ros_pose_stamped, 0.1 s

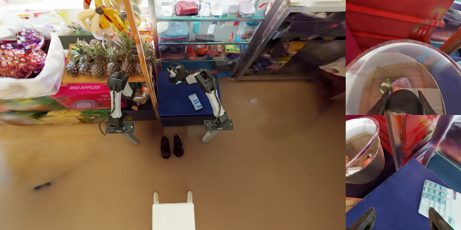R 455 -24 245, 50 56 -66, 74 -67 -1, 70. L 437 265 219, 84 -14 -52, -4 -98 19, 40. Camera -338 -14 1498, 33 -1 -94, -3 -100 0
right_pose: {position: {x: 0.4547, y: -0.0237, z: 0.2447}, orientation: {x: -0.834, y: -0.367, z: -0.377, w: 0.170}}
right_gripper: {position: 0.0700}
left_pose: {position: {x: 0.4373, y: 0.2645, z: 0.2188}, orientation: {x: 0.873, y: 0.027, z: 0.478, w: 0.095}}
left_gripper: {position: 0.0400}

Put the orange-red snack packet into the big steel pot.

right_pose: {position: {x: 0.4556, y: -0.0242, z: 0.2436}, orientation: {x: -0.834, y: -0.365, z: -0.378, w: 0.169}}
right_gripper: {position: 0.0704}
left_pose: {position: {x: 0.4447, y: 0.2790, z: 0.2181}, orientation: {x: 0.877, y: 0.026, z: 0.480, w: 0.026}}
left_gripper: {position: 0.0000}
